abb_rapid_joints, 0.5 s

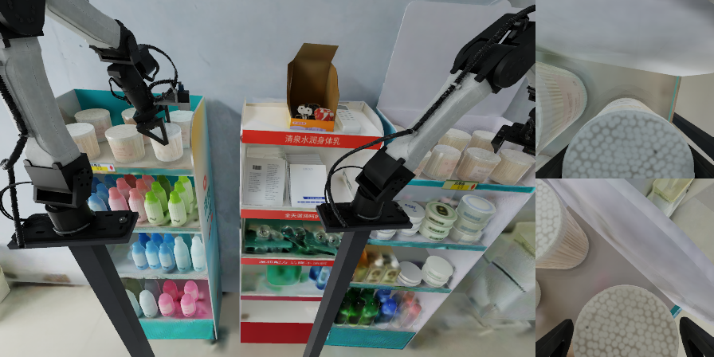R joints -80 122 98 -37 -13 -22, 127 -818 81, 30 -42 -86, -82 -57 -1, 93. L joints -14 92 61 -50 21 71, 282 179 76, 6 -38 -92, -100 -7 -3, 86. Camera -418 -1 408, 81 -14 -57, -13 -99 6
T_ROB_R: MoveAbsJ [-80.0,122.1,97.5,-36.8,-13.2,-21.6], vmax, fine, tool0;
T_ROB_R: g_MoveTo 93.1;
T_ROB_L: MoveAbsJ [-13.8,91.9,61.0,-50.2,21.0,70.6], vmax, fine, tool0;
T_ROB_L: g_MoveTo 86.2;

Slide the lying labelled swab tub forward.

T_ROB_R: MoveAbsJ [-80.0,123.4,97.5,-36.8,-13.2,-21.5], vmax, fine, tool0;
T_ROB_R: g_MoveTo 88.2;
T_ROB_L: MoveAbsJ [-13.5,94.3,60.9,-50.1,20.8,70.5], vmax, fine, tool0;
T_ROB_L: g_MoveTo 94.0;
